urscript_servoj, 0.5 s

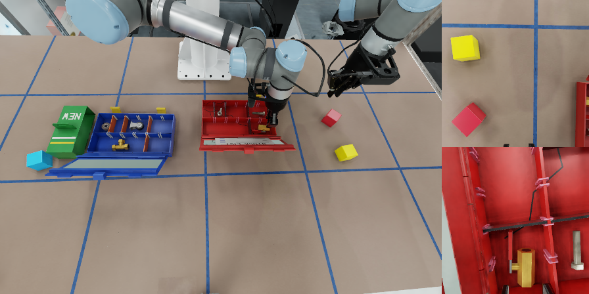R joints 21 -9 42 -75 105 175, 408 254 78, 1 10 -99, -99 15 1, 40. L joints -52 -89 -127 -88 -123 -49, 386 448 218, 0 0 -100, -1 -100 0, 24. Camera 803 7 704, -41 7 -91, 5 100 5
servoj([0.3681, -0.1487, 0.7331, -1.3115, 1.8250, 3.0590]) # right
rq_move(139) # right
servoj([-0.9005, -1.5448, -2.2200, -1.5381, -2.1500, -0.8470]) # left
rq_move(185) # left

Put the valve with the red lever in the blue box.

servoj([0.3661, -0.1541, 0.7223, -1.2985, 1.8237, 3.0604]) # right
rq_move(140) # right
rq_move(187) # left
